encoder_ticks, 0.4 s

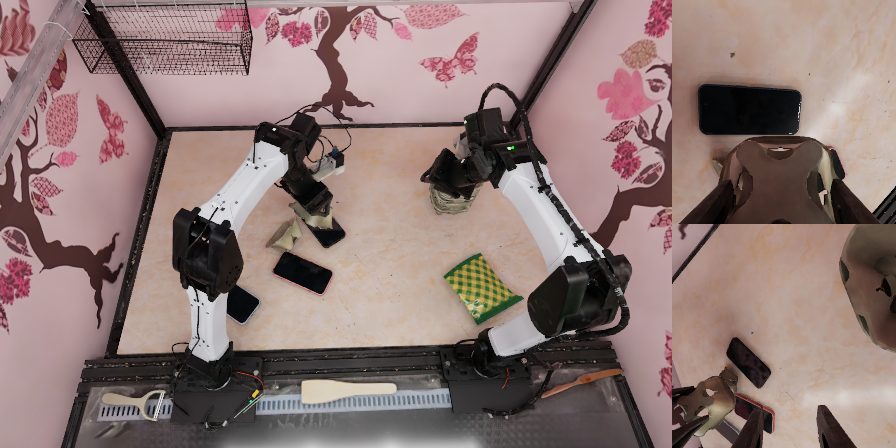R joints 9 90 85 -56 -18 39, 370 -198 220, 41 37 -83, -32 -80 -51, 34. L joints -26 116 111 -75 14 23, 357 73 159, 2 -28 -96, -78 -60 16, 64. Camera -126 47 917, 49 -2 -87, -4 -100 0
2147,3069,3012,1412,1847,2488,34,1748,3372,3307,1192,2212,2309,64

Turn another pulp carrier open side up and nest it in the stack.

2239,2931,2831,1637,1841,2750,28,1763,3291,3215,1324,2266,2140,60
